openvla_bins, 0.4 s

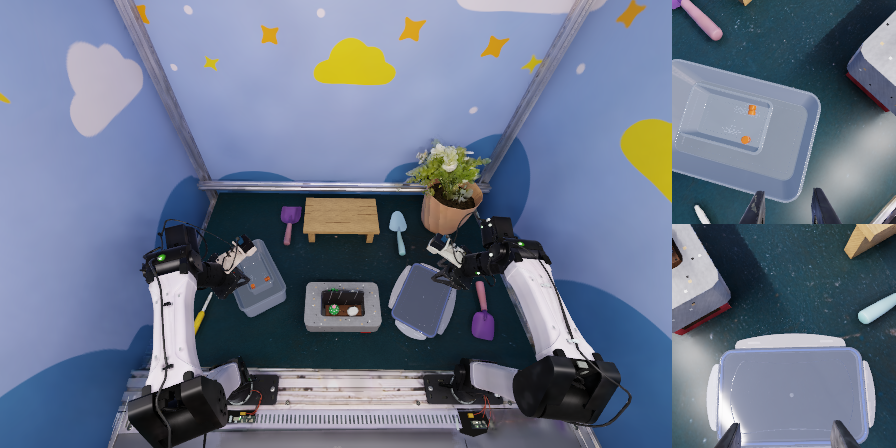R 289 133 771, -50 28 82, 52 -66 54, 47. L -251 142 731, 36 22 90, 71 56 -42, 24. Camera 880, 2 -63 -78

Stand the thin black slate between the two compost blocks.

128 128 128 128 128 128 129 128 128 128 127 128 126 65
